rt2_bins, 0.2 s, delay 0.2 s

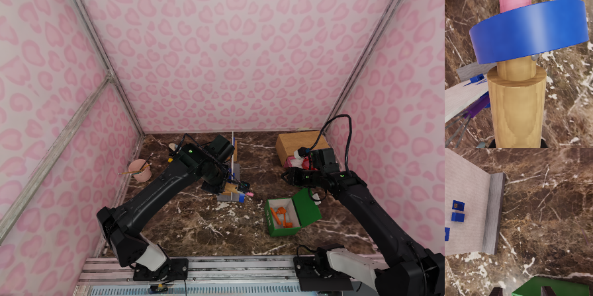R 283 -193 202, 50 43 -75, 6 -88 -47, 30. L 226 65 255, 20 -27 -94, -88 38 -30, 27. Camera -114 59 873, 64 1 -77, -1 -100 -2

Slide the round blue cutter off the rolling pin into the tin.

0 116 139 128 137 116 139 172 128 128 128 128 128 128 208
